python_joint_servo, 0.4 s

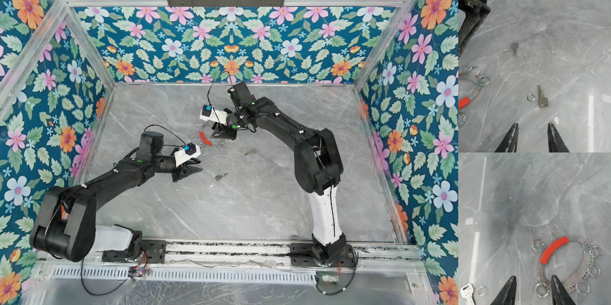R joints 32 123 102 -37 -34 -42, 393 57 124, 6 70 -71, 100 -9 1, 33. L joints -15 78 35 -5 46 40, 267 107 101, 23 -81 -54, -96 -28 0, 28. Camera -117 -24 879, 49 3 -87, 2 -100 -2
right.servo_j([0.553, 2.138, 1.786, -0.642, -0.589, -0.735])
right.gripper.move(0.033)
left.servo_j([-0.260, 1.360, 0.606, -0.094, 0.808, 0.693])
left.gripper.move(0.028)

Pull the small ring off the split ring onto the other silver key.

right.servo_j([0.553, 2.162, 1.771, -0.636, -0.588, -0.735])
right.gripper.move(0.034)
left.servo_j([-0.247, 1.348, 0.610, -0.131, 0.823, 0.709])
left.gripper.move(0.030)
